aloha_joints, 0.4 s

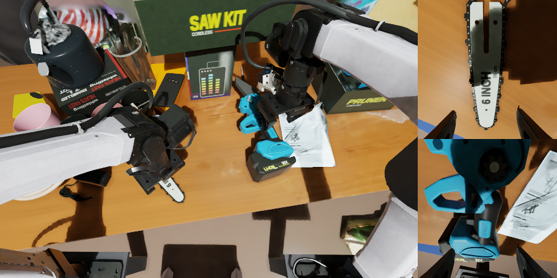R joints 18 118 106 -83 0 -3, 356 -180 129, -7 -2 -100, 37 -93 -1, 70. L joints -40 98 62 -54 -4 -83, 232 124 50, 6 6 -100, 69 -72 0, 66. Camera 62 -3 556, 49 1 -87, 1 -100 -1
[-0.697, 1.718, 1.086, -0.943, -0.077, -1.454, 0.72, 0.318, 2.058, 1.858, -1.456, 0.008, -0.049, 0.76]

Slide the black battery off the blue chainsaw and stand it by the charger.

[-0.700, 1.781, 1.007, -0.813, -0.077, -1.457, 0.72, 0.314, 2.079, 1.721, -1.306, 0.009, -0.055, 0.76]
